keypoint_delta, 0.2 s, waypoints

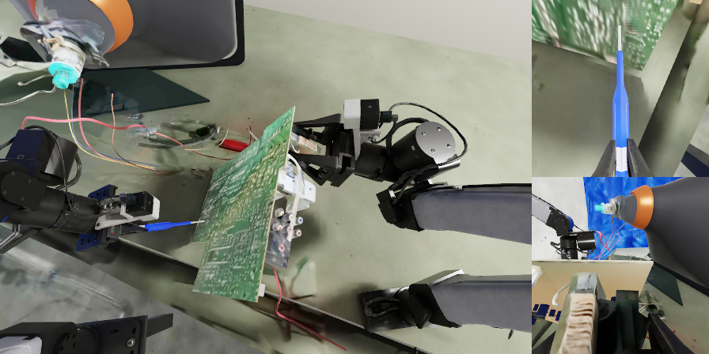R 71 348 231, -98 -8 19, 19 3 98, 59. L -218 485 116, 52 85 4, 12 -2 -99, 11. Camera 549, 5 90 43, 100 -5 0

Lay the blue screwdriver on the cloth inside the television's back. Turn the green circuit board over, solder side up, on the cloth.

R499496501508499543493496463 L510505503500501517502500495
